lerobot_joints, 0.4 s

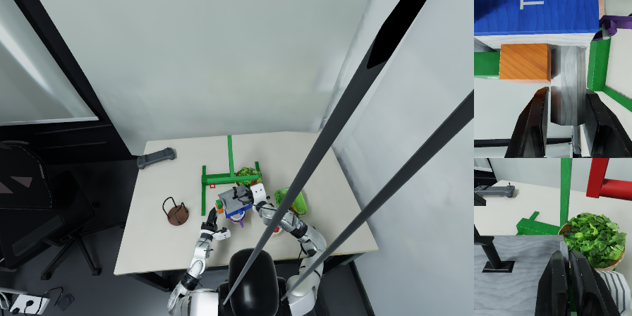R joints -69 -44 35 -11 94 40 -46, 393 -24 225, 86 37 -34, 39 -92 -3, 5. L joints -10 36 -15 -33 58 19 -23, 340 121 160, 97 -24 -8, -9 -3 -100, 24. Camera -59 41 1023, 62 -3 -78, -6 -100 -1
{"right_j1.pos": -68.8, "right_j2.pos": -44.0, "right_j3.pos": 35.0, "right_j4.pos": -10.5, "right_j5.pos": 93.8, "right_j6.pos": 39.9, "right_j7.pos": -46.3, "right_grip.pos": 6, "left_j1.pos": -10.5, "left_j2.pos": 36.2, "left_j3.pos": -15.4, "left_j4.pos": -32.7, "left_j5.pos": 58.1, "left_j6.pos": 19.1, "left_j7.pos": -22.6, "left_grip.pos": 30}

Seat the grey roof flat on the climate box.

{"right_j1.pos": -69.3, "right_j2.pos": -43.6, "right_j3.pos": 35.2, "right_j4.pos": -10.2, "right_j5.pos": 93.3, "right_j6.pos": 39.6, "right_j7.pos": -46.5, "right_grip.pos": 0, "left_j1.pos": -10.5, "left_j2.pos": 36.2, "left_j3.pos": -15.4, "left_j4.pos": -32.7, "left_j5.pos": 58.1, "left_j6.pos": 19.1, "left_j7.pos": -22.4, "left_grip.pos": 0}
